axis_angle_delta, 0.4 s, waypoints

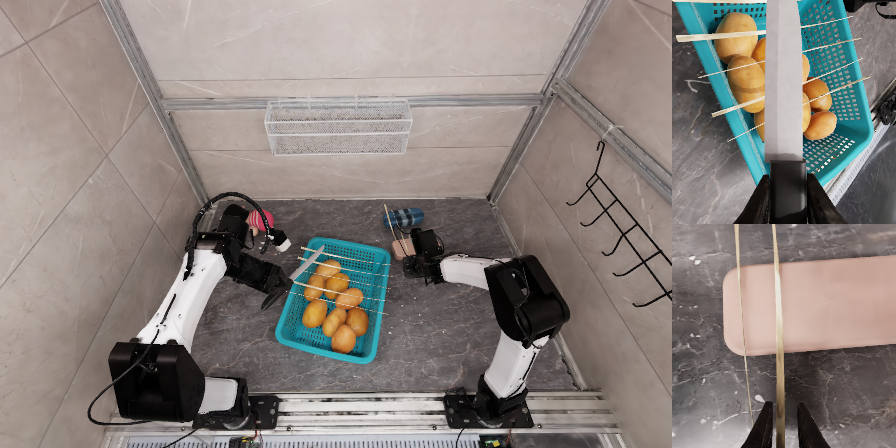R 412 -193 34, 56 4 -83, 9 -100 1, 18. L 250 193 205, 11 -59 -80, -52 -72 46, 24. Camera -133 54 883, 65 1 -76, 0 -100 -1

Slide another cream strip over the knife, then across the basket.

right position: 0.0 0.0 0.0; rotation: 0.93 0.33 -0.13 0.2; gripper: 0.0
left position: 0.0 0.0 0.0; gripper: 0.0
